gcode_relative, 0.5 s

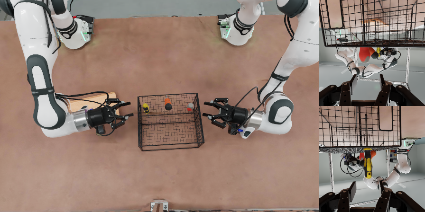R 567 -110 245, -27 96 -7, -96 -27 3, 52. L 567 223 229, -22 -97 5, 98 -22 3, 52. Camera 858 30 1040, -36 -1 -93, 1 100 -2

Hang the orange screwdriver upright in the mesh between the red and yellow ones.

T1 G91 G1 X0.0 Y0.0 Z0.0 A0.0 B0.0 C0.0 S51.6
T2 G91 G1 X-0.8 Y-0.1 Z-0.1 A0.0 B-0.1 C0.0 S52.1
